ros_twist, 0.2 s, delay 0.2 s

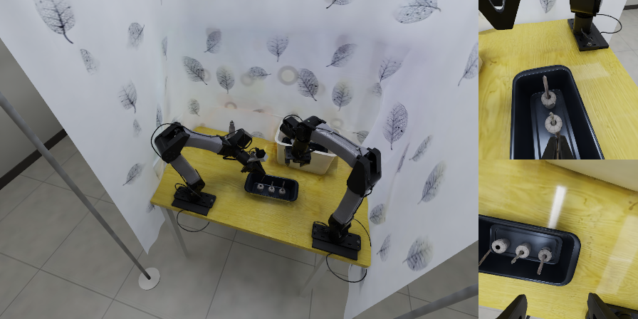R 184 -90 205, 17 5 -98, 26 -97 0, 56. L 144 37 140, -13 -86 -49, -99 16 -2, 4. Camera -570 -74 998, 65 21 -73, 31 -95 0

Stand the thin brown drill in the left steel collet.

right_twist: {linear: {x: 0.000, y: 0.000, z: 0.000}, angular: {x: 0.00, y: 0.00, z: 0.00}}
right_gripper: {position: 0.057}
left_twist: {linear: {x: 0.000, y: -0.001, z: 0.003}, angular: {x: 0.01, y: -0.01, z: -0.01}}
left_gripper: {position: 0.000}
